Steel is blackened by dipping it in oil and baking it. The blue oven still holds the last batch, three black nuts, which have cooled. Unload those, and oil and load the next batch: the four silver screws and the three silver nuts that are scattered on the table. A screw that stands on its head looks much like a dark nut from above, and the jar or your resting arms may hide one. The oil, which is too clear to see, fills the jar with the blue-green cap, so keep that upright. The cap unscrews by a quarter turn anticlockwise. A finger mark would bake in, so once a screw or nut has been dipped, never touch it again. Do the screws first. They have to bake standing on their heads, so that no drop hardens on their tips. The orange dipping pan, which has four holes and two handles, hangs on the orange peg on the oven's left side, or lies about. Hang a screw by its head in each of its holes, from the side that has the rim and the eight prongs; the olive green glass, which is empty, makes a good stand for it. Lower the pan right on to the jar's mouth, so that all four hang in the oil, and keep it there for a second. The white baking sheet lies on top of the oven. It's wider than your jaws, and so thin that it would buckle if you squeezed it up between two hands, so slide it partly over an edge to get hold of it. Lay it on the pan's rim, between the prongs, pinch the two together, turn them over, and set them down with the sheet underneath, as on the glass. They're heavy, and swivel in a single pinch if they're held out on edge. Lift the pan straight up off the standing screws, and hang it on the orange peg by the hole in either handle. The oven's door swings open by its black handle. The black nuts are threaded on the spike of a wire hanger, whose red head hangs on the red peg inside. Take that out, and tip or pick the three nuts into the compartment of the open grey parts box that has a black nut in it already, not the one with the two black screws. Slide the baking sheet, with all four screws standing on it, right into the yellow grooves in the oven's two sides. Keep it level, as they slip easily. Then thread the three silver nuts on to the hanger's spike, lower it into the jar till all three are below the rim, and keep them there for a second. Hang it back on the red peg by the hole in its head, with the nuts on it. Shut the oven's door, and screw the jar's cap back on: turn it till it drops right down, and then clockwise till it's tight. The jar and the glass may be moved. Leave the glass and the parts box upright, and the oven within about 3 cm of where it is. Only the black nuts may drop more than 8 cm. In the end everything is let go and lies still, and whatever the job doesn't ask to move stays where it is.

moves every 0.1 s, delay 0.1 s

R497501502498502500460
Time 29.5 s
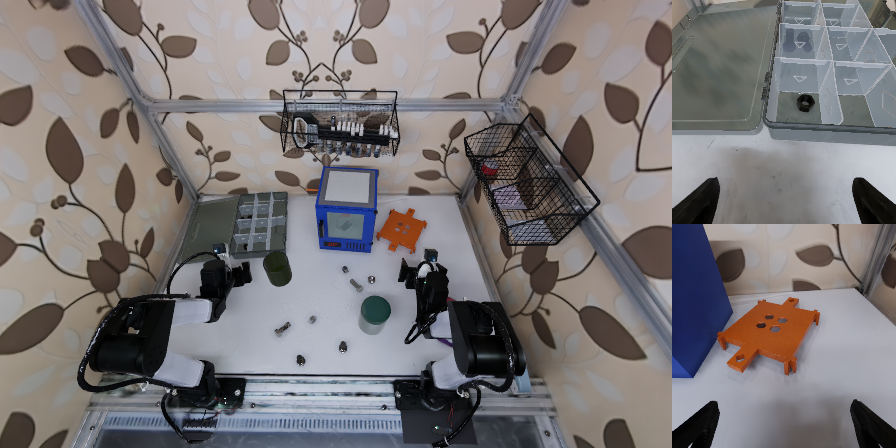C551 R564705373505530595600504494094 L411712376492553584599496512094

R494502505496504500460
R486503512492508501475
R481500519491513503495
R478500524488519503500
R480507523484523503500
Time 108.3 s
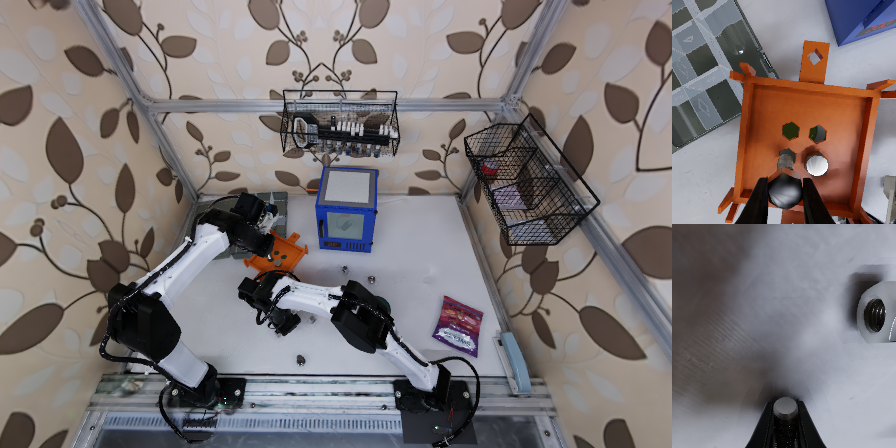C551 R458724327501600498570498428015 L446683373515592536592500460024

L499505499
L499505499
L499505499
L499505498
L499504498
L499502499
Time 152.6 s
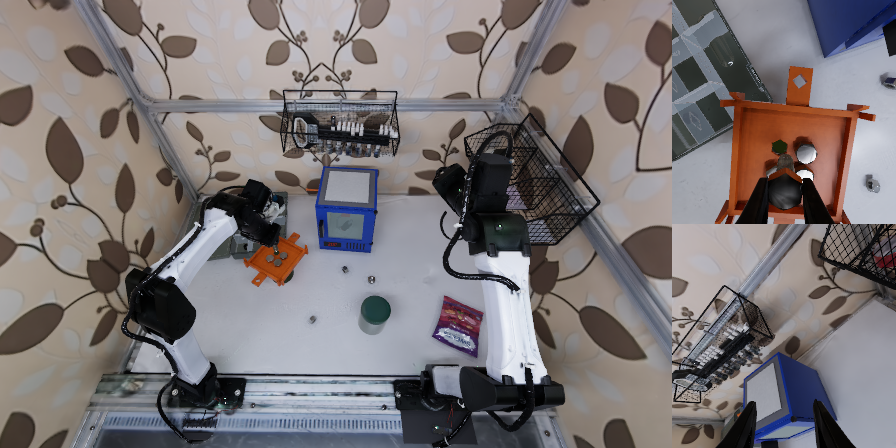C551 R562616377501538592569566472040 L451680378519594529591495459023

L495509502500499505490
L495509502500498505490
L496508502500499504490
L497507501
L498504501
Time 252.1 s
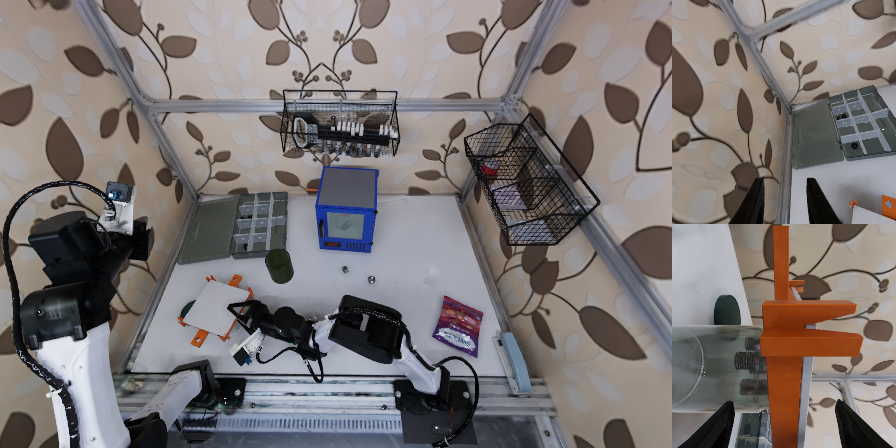C551 R426698328406503533498400503072 L395614346479535591592538507029

R500497500
R500497500501500501460
R500497500501500501460
R500498500501500501460
R500499500500500500467
R500500500500500500476
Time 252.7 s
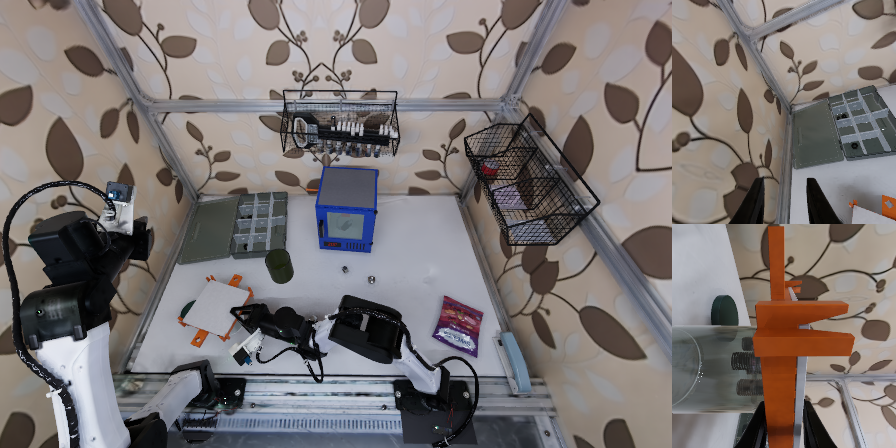C551 R426697328406502533499400503018 L395614346479535591592538507029

R500499500500500500483
R500499500500500500483
R500499500500500500483
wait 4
R500497500
R500495500
R500488500
R500482500
R500474500
R500467500
R499460500
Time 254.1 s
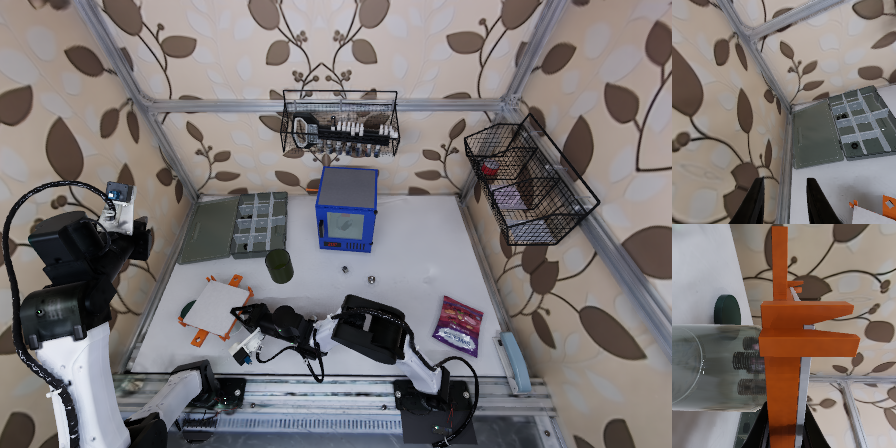C551 R426697328406505533496400503018 L395614346479535591592538507029

R499454500501500505490
R498447500502500507490
R497441501503500509490
R496436501503500510490
R495431501504500512490
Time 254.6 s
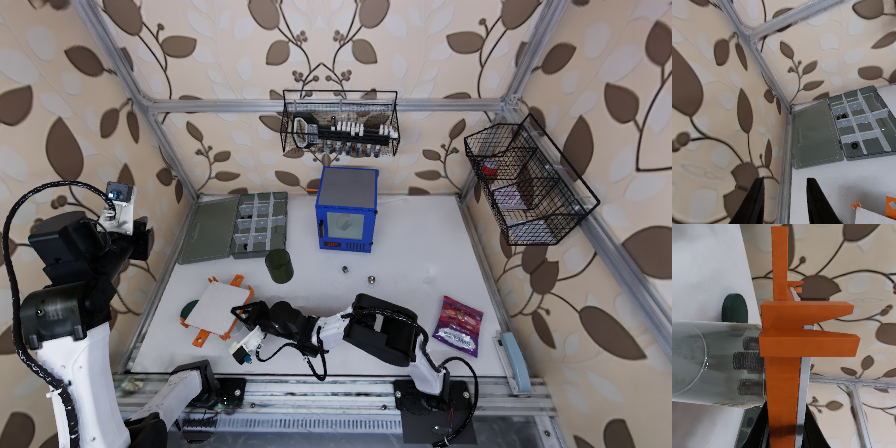C551 R428695328407515532487401506018 L395614346479535591592538507029

R494430502504500514490
R493429502505500515490
R493431502506500517490
R493431502506500518490
R493432502506500519490
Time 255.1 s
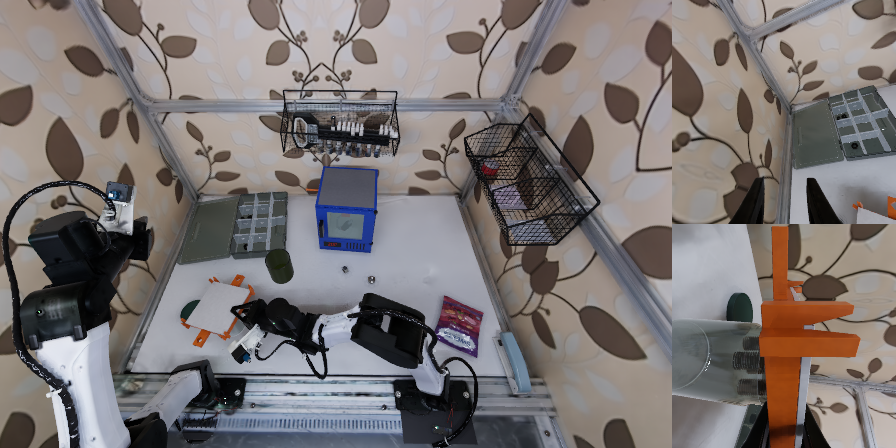C551 R428694328407519532483402508018 L395614346479535591592538507029

R493432502506500519490
R493432502506500519490
R493432502506500519490
R493433502506500519490
R494436502506500518490
R496447501506500516490
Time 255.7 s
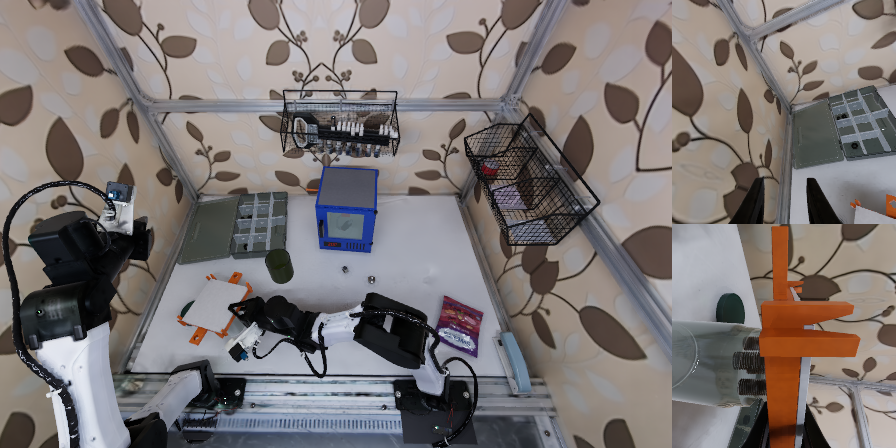C551 R427688328407516532486401507018 L395614346479535591592538507029

R498465500504500512490
R499483500503500508490
R500495500502500504490
hold
hold
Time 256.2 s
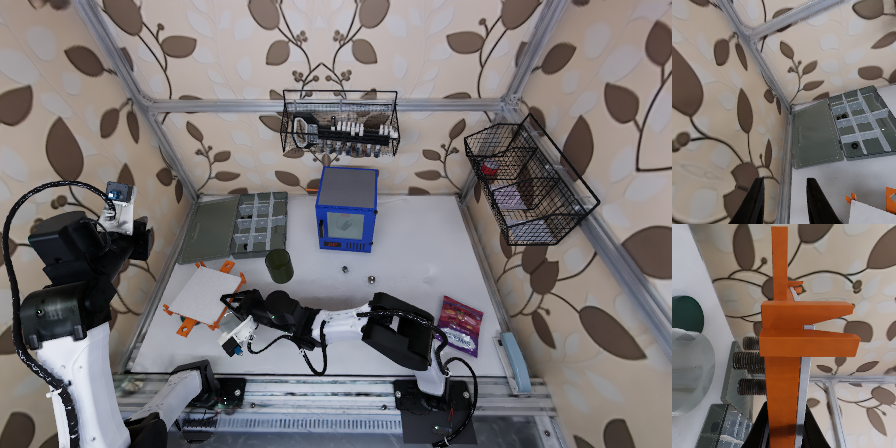C551 R426676328406504533497400503018 L395614346479535591592538507029

R500503500
R500503500
R500503500
R500503500
R500503500
R500503500
R500503500
R500503500
R500498500
R501492500
R508480497499500499490
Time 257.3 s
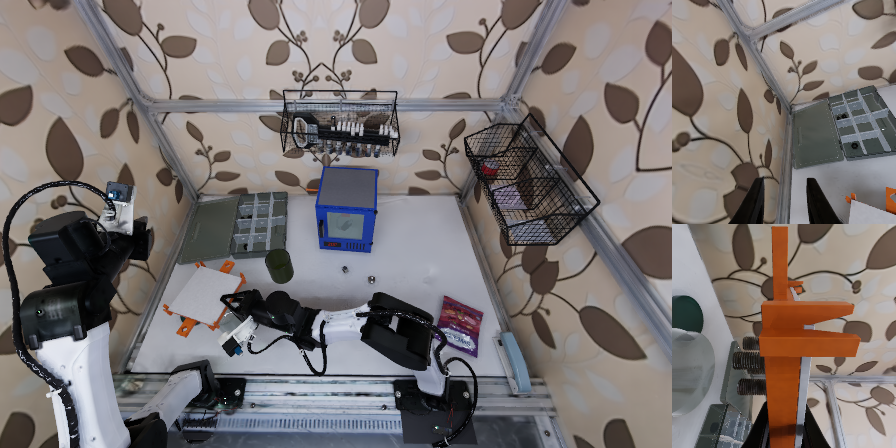C551 R426677328406504533497400503018 L395614346479535591592538507029

R515470495498500496490
R530461490497500490490
R543449485496500487490
R548448483496500486490
R548458483495500484490
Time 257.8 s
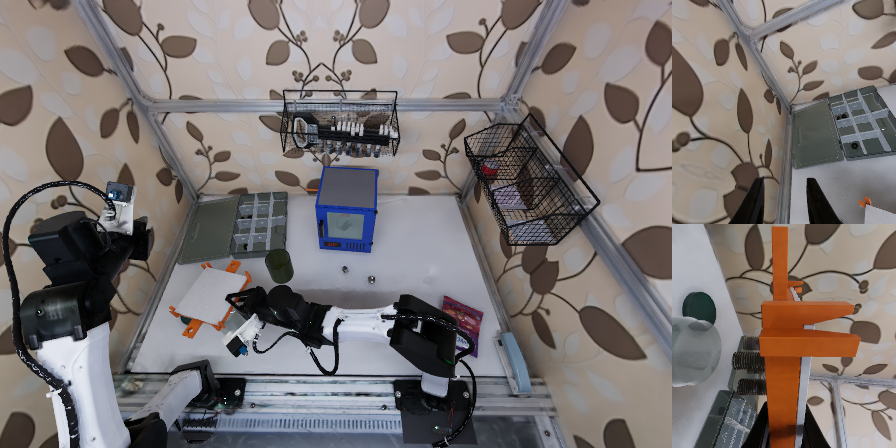C551 R434669326407515532487401506018 L395614346479535591592538507029

R540478486495500483490
R538490487494500479490
R540490486493500478490
R539484487494500481490
R544474486495500482490
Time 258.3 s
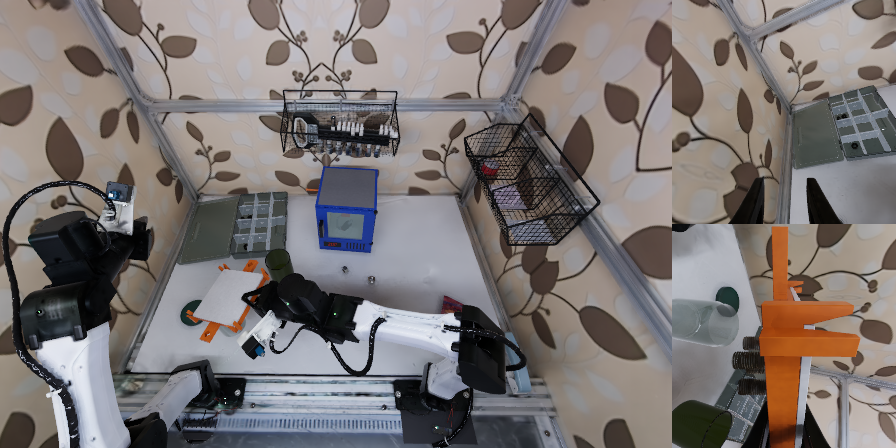C551 R449660321412537531465407513018 L395614346479535591592538507029

R546470484495500481490
R543479485494500478490
R539492487493500475490
R532511489492500472490
R526527491491500468490
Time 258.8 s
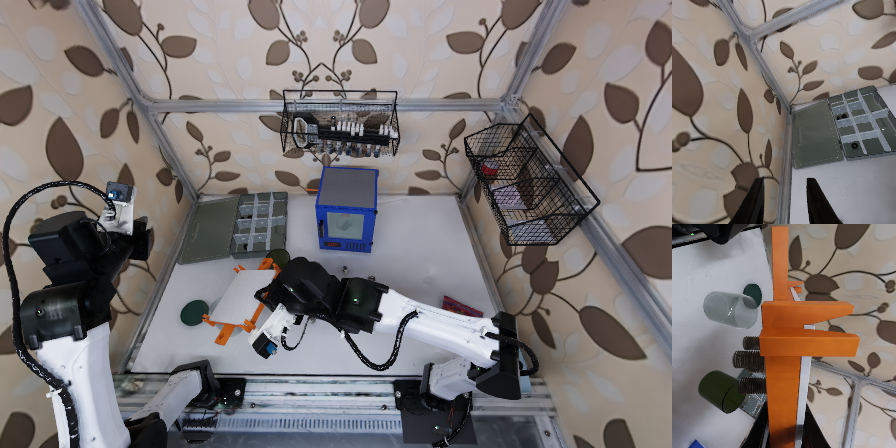C551 R460648317420553528450415517018 L395614346479535591592538507029

R520540493490500466490
R520546493489500464490
R523543492490500464490
R526537491490500465490
R527531491491500468490
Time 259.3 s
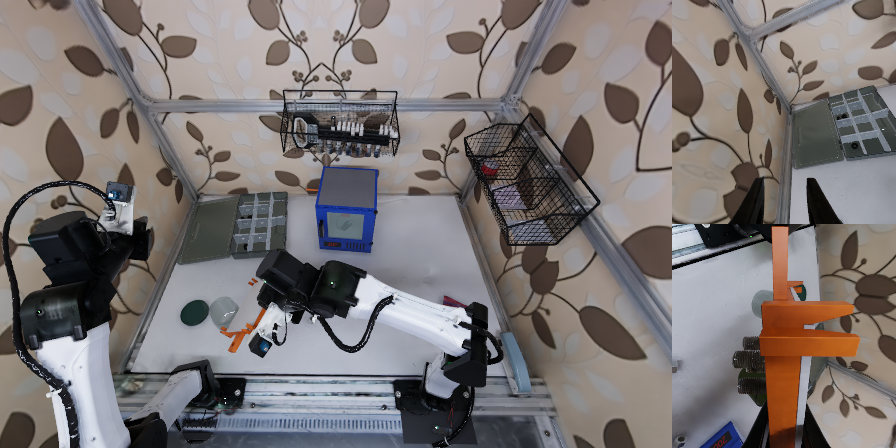C551 R459657317438575522429434525018 L395614346479535591592538507029

R530530490492500468490
R532528489493500471490
R533526489493500473490
R534522489486518480490
R533517489478535487490
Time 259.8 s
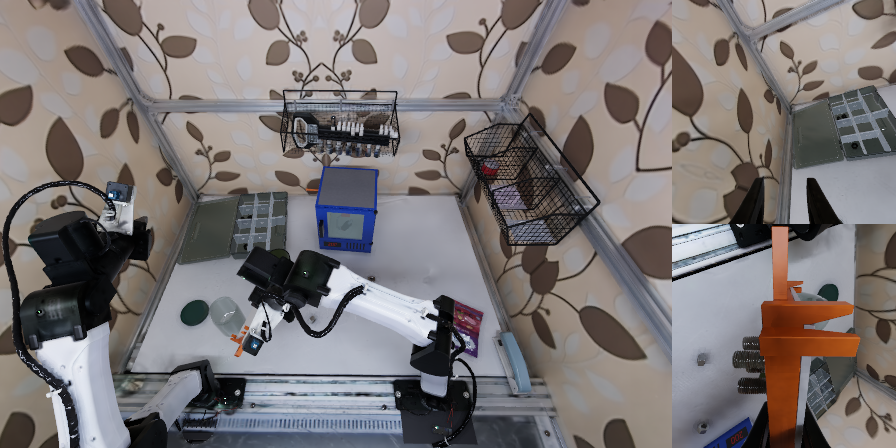C551 R459662317453586517419450529018 L395614346479535591592538507029

R531514489472551491490
R530513490469559494490
R529512490467563495490
R528513490467565496490
R528513490466567496490
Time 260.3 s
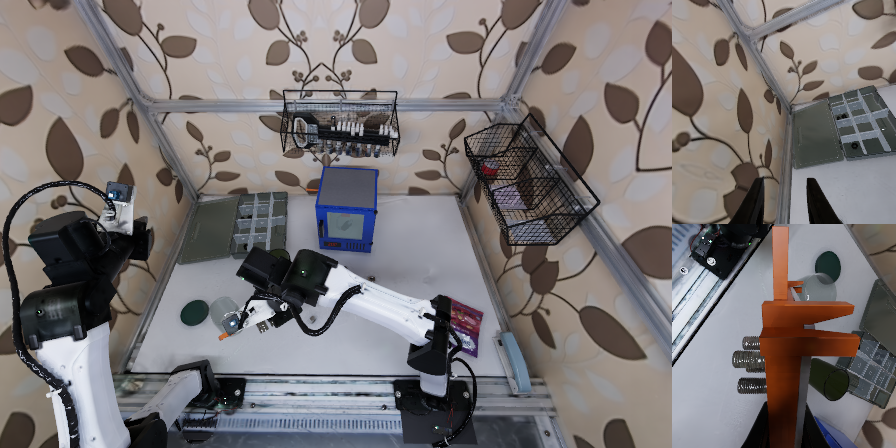C551 R460663316456588516454462580018 L395614346479535591592538507029

R528513490466567496490
R528513490466567496490
R528513490466567496490
R527513490466568496490
R527513490466568496490
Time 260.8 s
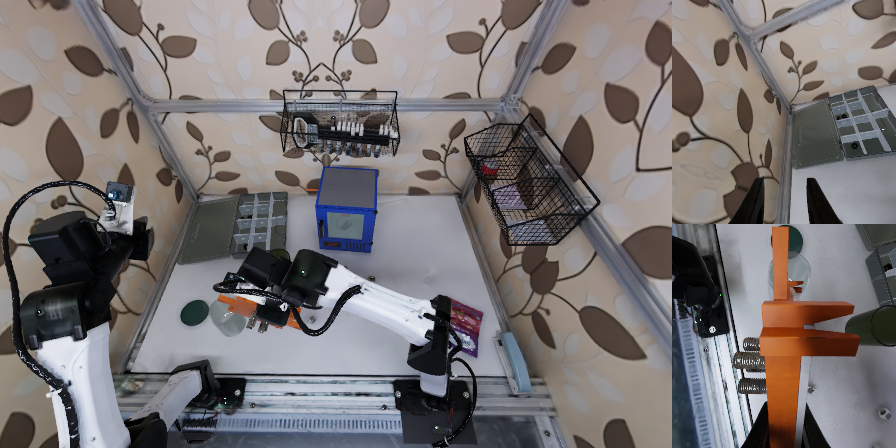C551 R459663315457589516529497596018 L395614346479535591592538507029

R527512490466568497490
R526512491466567497490
R526512491466567497490
R526512491466567497490
R526512491466567497490
